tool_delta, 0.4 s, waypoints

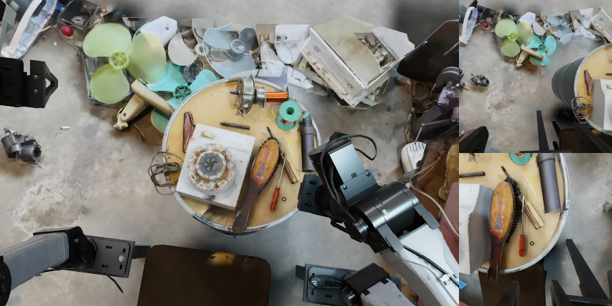R 162 681 105, -13 96 26, 97 18 -17, 34. L -335 518 264, 7 89 45, 99 -2 -13, 92. Camera 822, 0 97 26, 100 0 0

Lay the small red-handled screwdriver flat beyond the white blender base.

R481472585503501509492
